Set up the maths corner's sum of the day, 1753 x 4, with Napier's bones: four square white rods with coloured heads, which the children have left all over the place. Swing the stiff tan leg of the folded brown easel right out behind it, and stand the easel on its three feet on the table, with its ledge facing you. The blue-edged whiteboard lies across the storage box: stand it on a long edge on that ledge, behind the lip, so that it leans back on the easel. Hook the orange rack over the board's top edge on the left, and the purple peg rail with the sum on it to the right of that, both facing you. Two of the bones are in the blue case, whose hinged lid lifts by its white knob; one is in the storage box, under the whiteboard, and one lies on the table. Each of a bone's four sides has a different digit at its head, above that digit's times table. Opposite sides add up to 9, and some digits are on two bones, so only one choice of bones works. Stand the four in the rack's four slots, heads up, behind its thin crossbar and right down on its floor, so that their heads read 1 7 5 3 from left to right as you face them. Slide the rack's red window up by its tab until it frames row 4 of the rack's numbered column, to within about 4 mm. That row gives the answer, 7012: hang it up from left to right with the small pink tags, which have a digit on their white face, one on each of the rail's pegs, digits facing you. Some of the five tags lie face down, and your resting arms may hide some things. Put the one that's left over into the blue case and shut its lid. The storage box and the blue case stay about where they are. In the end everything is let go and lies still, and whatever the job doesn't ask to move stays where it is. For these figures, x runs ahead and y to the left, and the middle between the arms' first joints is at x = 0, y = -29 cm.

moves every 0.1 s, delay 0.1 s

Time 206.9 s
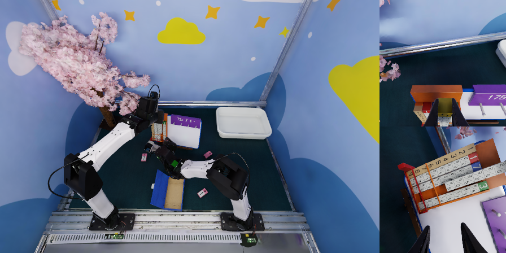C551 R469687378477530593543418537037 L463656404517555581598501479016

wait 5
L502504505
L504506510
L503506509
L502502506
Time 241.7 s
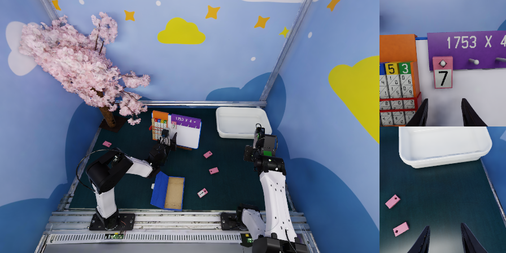C551 R577672352513575565598501479038 L478683389527502596596503473042

R463522484487489502500 L447480473484493505500
R450532475481486502500 L433493469475493509500
R440541464475482501515 L422513466467494512500
R440546457472481499515 L421529464462497514500
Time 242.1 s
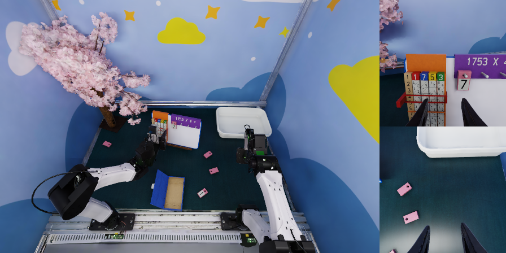C551 R564676350502581559600501494041 L462668382520510597598501480042

R441549452471480495520 L423543463459497513500
R444548450471480493513 L425543462459497510500
R445547450473480490519 L428531461463494505500
R448545451474480489512 L429520459467491502500
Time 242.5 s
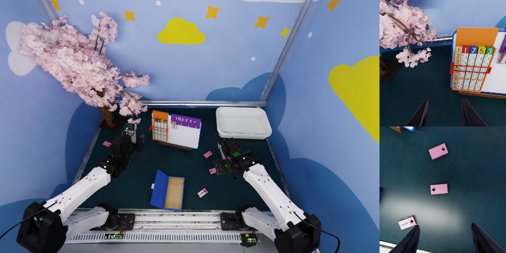C551 R541688338491593535597500524067 L434671375508542591599504489042

R454544451477480489509 L433513455471489500500
R458542452479481489500 L435508452473487499500
R470534459484485492500 L445506451477487498500
R478528467487489494500 L455504453480488497500
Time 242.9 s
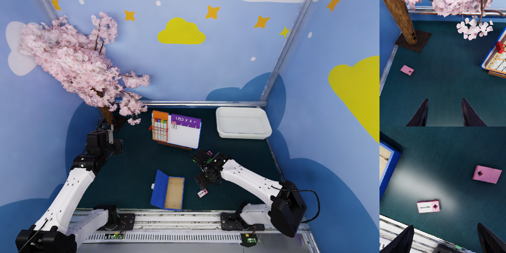C551 R523702324496599511587498549079 L408671365493563577600502508042

R491516479492495496500 L473505461485492497500
R500510486494499497500 L484504469489495498500
R504506490496500497500 L496503480493499499500
R506505491496500497500 L500501488496501500500
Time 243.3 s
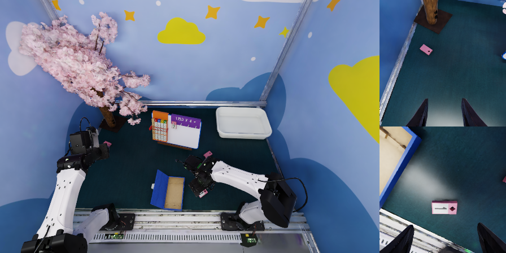C551 R517706320497600505583500556079 L397672355486574566598501520042

R507505491496500496500 L501499493
R507505491496500496500 L500497496
R507505491497500496500 L500496497
R507504492497500497500 L500495498
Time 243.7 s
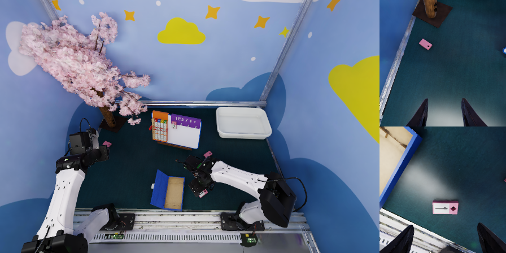C551 R518707320497600504583500555079 L397673354487576563598501519042

R505502495498500498500 L500495498
R503500498 L500497499
hold
hold
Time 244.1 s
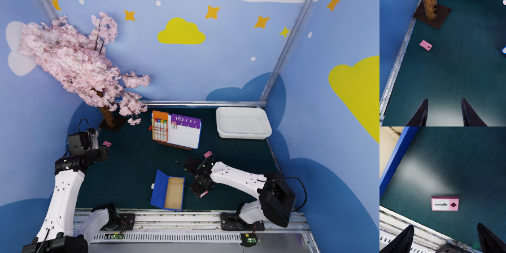C551 R519707318500600502583499556079 L397672353487575564598501519042

hold
hold
R500511500
R500522500
R499532500
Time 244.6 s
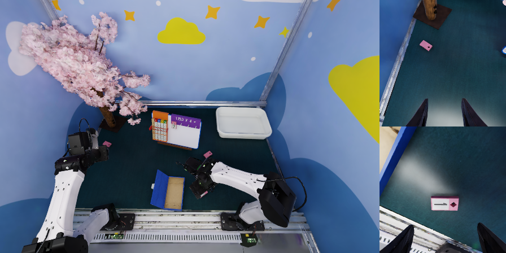C551 R520709317500600501583499556079 L397672353487575564598501519042

R496535503
R492527506502500503500
R490520507503500504500
R490509507503500504500
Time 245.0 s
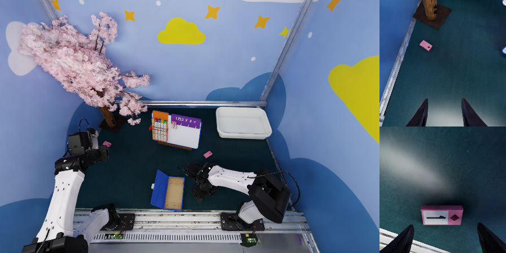C551 R521719316503600499583498555079 L397672353487575564598501519042

R492504506503500504500
R494502504502500503500
R496502503
R497501502
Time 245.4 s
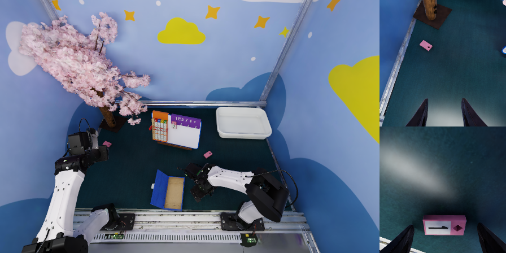C551 R520721317501600501583499555079 L397672353487575564598501519042

R497501502
R498500502
R498500501
hold
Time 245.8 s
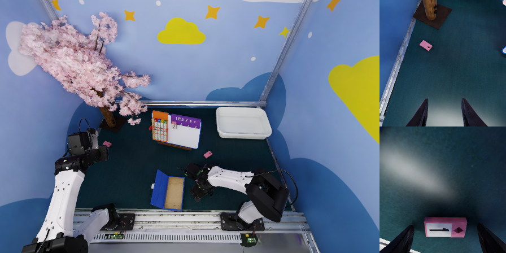C551 R519721318499600502583500555079 L397672353487575564598501519042

hold
hold
hold
R500500500500500499460
R500500500500500499460
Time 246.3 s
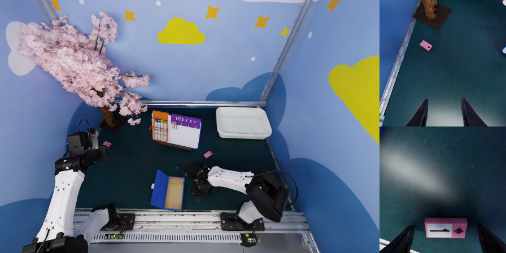C551 R519721318499600502583500555070 L397672353487575564598501519042

R500500500500500499460
R500500500500500500460
R500500500500500500460
R500500500500500500460
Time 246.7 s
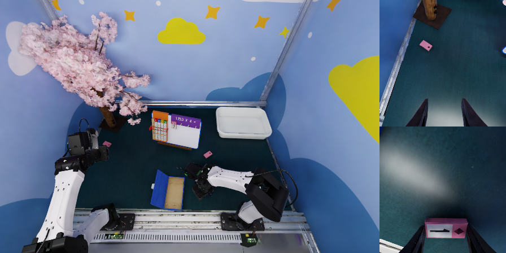C551 R519721318499600502583500555050 L397672353487575564598501519042

R500493500
R500487500
R500476500
R498467501
R498466501
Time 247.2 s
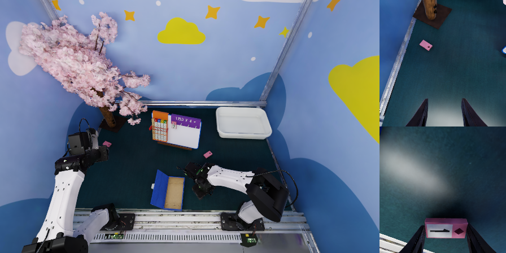C551 R519718318501600501583499555050 L397672353487575564598501519042

R500470500
R503482498
R503489498
R502492499
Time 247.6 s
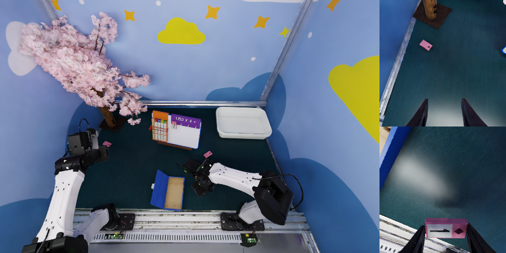C551 R519712318500600501583499555050 L397672353487575564598501519042

R500492500
R498492501
R498492502
R497493502
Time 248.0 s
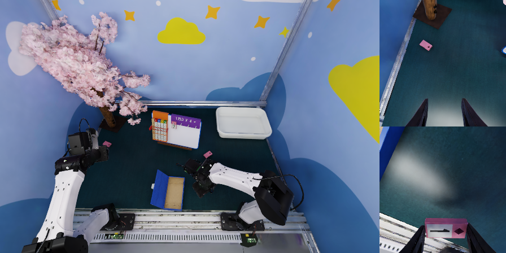C551 R520711317501600500583499555050 L397672353487575564598501519042

R498495502
R499498501
hold
hold
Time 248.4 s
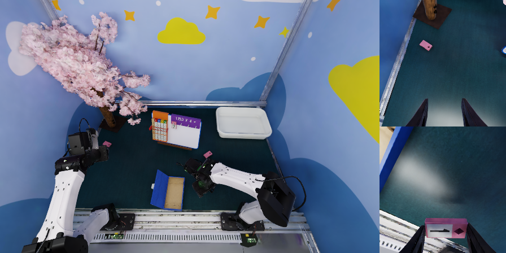C551 R519710318499600502583500555050 L397672353487575564598501519042

hold
R500497507504497498490
R500493514508494497490
R499487527515489494490
R499484537521484491490
R497480547526481489490
R495479553529479487490
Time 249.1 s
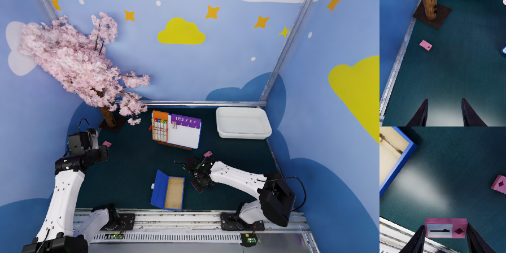C551 R518705325502599515578489562050 L397672353487575564598501519042

R491477558531479485490
R487474562532479483490
R483471564532480482490
R480467566533481482490
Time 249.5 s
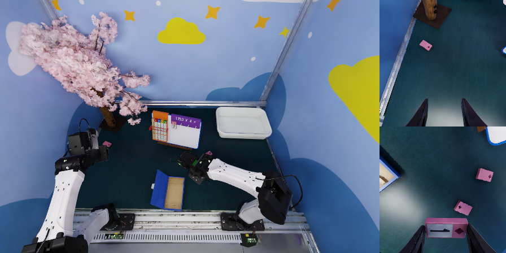C551 R515697340507590543562462569050 L397672353487575564598501519042

R477464567534483481490
R475462567535485480490
R473461568535488478490
R472459569535491477490
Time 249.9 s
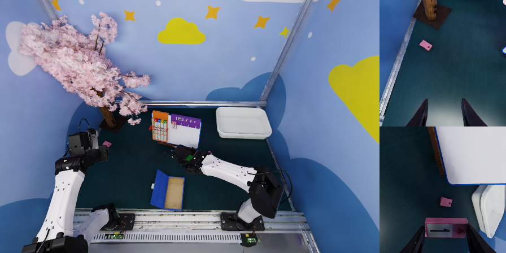C551 R508688358511572569540434563050 L397672353487575564598501519042

R474461566533494477490
R476462561532497478490
R485469551527501481490
R490475543523503485490
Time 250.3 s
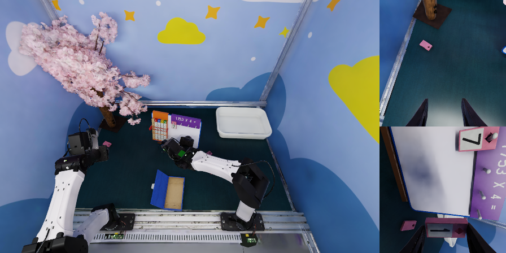C551 R499680375516547587517412544050 L397672353487575564598501519042

R496481529516504491490
R500486519511504496490
R501489512508503499490
R502493509506503500490
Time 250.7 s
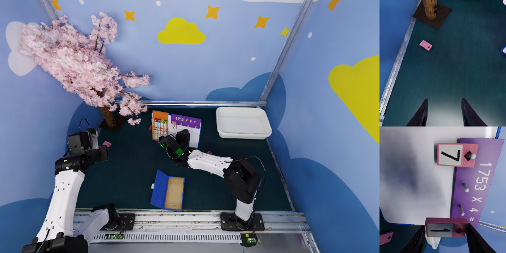C551 R497676382520534592507406533050 L397672353487575564598501519042

R502496507504503500490
R503498507504504500490
R503500506503503501490
R501501504
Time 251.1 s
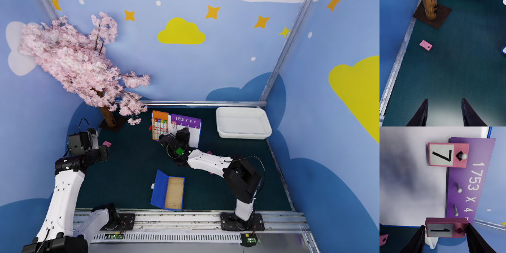C551 R498674383521531593507405530050 L397672353487575564598501519042

hold
hold
R500502500
R500503499
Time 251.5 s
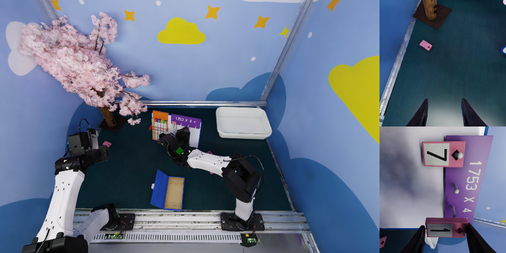C551 R498674384522529593509404528050 L397672353487575564598501519042

R500502499
R500502499
R500502499
R500502499
R500502499
R500502499
R501503502
R501504505
R502505507
R502505509
R500503507
R498502504
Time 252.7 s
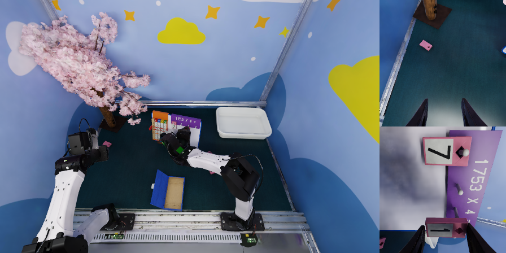C551 R499675386523529593508404528050 L397672353487575564598501519042

R497501502
R497501501
R497501501
R498501501
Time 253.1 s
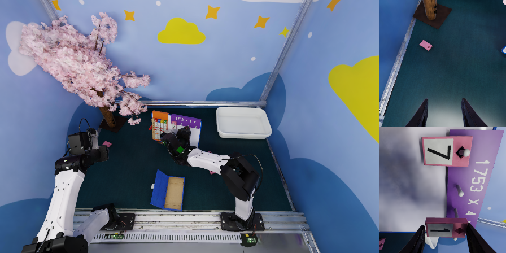C551 R499675386523529593508404528050 L397672353487575564598501519042

R498501501
hold
hold
hold
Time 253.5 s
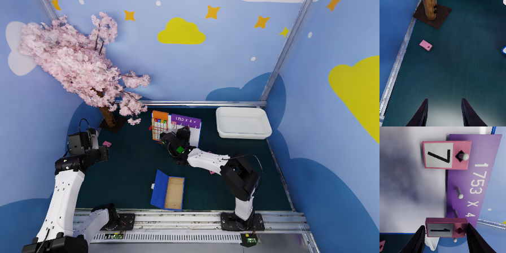C551 R498675387522529593509404528050 L397672353487575564598501519042

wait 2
R502501501
R502501503499500500490
R502501504
R501501504
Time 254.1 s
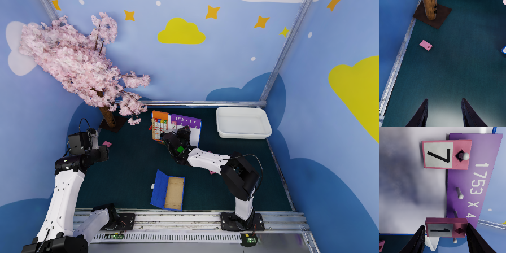C551 R499675387522530593509405528050 L397672353487575564598501519042

R500501504
R499500504
R499499503
R500499502
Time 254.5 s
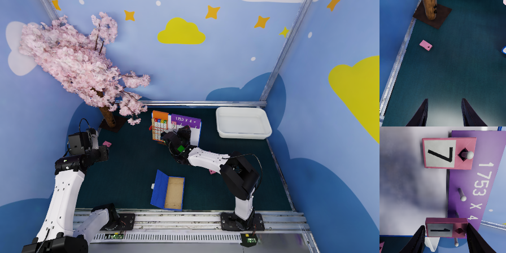C551 R499676388522530593509405529050 L397672353487575564598501519042

R499499502
R499499501
hold
R499498501
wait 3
R499498500
hold
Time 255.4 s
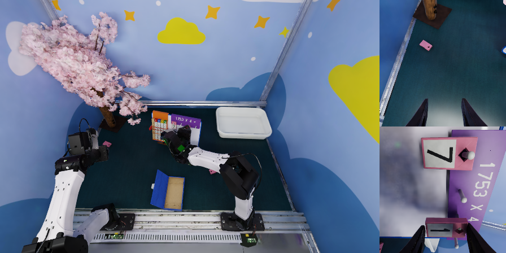C551 R499676389522530593509405529050 L397672353487575564598501519042

hold
hold
R500500503
R501500505
R501501508
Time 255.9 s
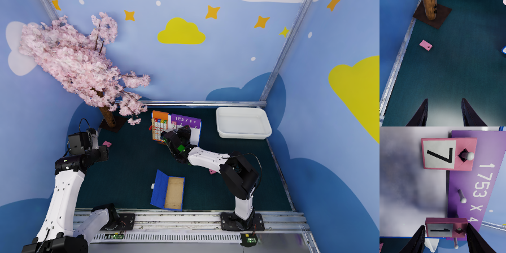C551 R499676389522531593508405529050 L397672353487575564598501519042

R502502509
R501501507
R500499504
R499498502
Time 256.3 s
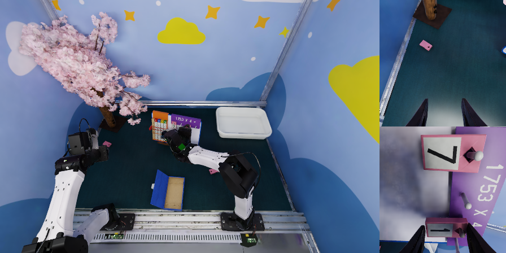C551 R500677391522531592507405530050 L397672353487575564598501519042

R499498502
R499498502
R499498502
R500498501
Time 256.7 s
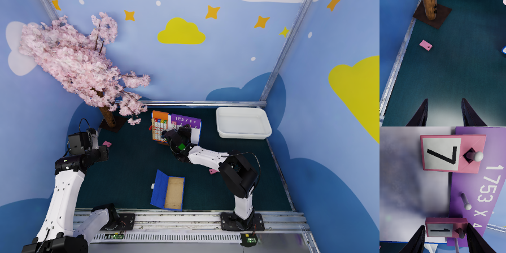C551 R500677391522531593508405530050 L397672353487575564598501519042

hold
hold
hold
hold
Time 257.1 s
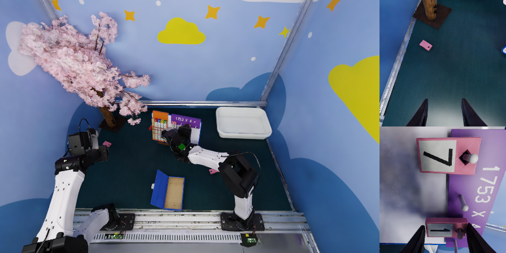C551 R499677391521530593509405529050 L397672353487575564598501519042

hold
R501500500500501500523
R501500500500501500523
R501500500500501500520
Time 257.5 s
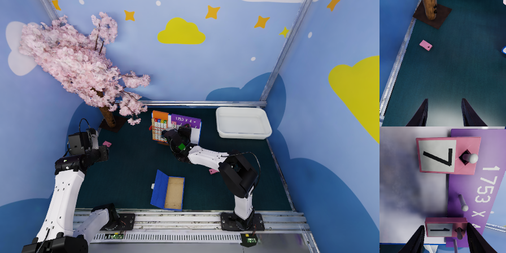C551 R500677391521530593509405529061 L397672353487575564598501519042

hold
hold
hold
R499497490
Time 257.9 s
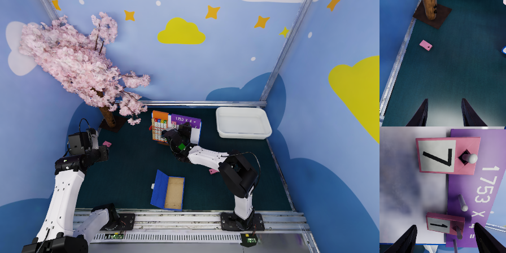C551 R499676391521530593509405529071 L397672353487575564598501519042

R497495481
R495492475
R493487471500499501500
R494482480500498505500
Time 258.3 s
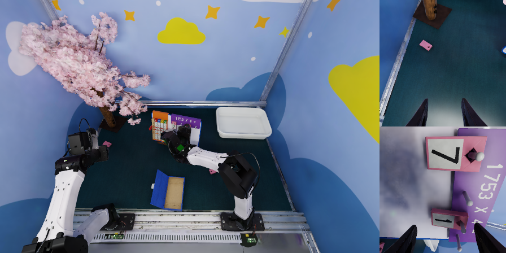C551 R499678388523531592508405530071 L397672353487575564598501519042

R498478490501498509500
R499478498501497511500
R496479501500496513500
R495478503500495513500
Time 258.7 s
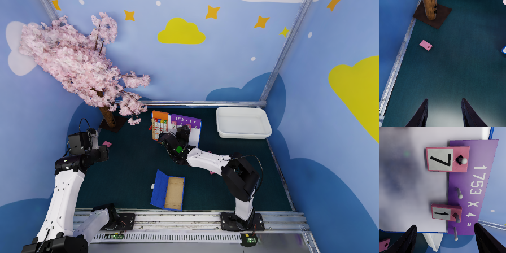C551 R497675385519533593512406531071 L397672353487575564598501519042

R495476504500495514500
R495476503499494514500
R495476502499494514500
R496476502499494514500
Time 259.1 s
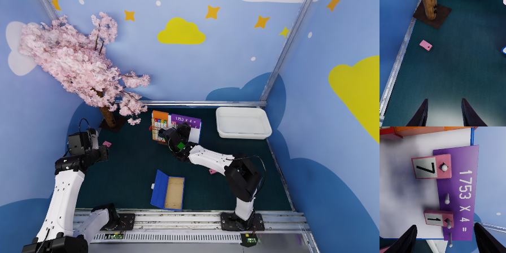C551 R496671388513535593521408532071 L397672353487575564598501519042

R496476501499494514500
R496476501499494514500 L510502504499504499500
R495475501500494514500 L520505508498508499500
R495474501500493514500 L541511513495516499500
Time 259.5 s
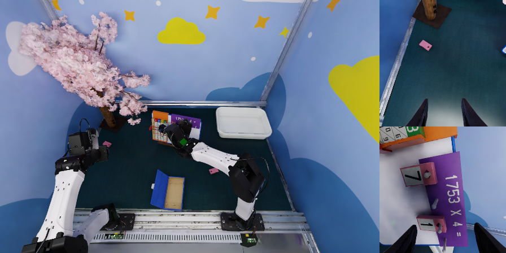C551 R495668390506538592529411535071 L398672353488576564599501517042

R496474500500493514500 L557515515493522499500
R496472500500493514500 L570517515493526499500
R496471500500493515500 L575516514493527500500
R496469500500493516500 L578512513496527501500
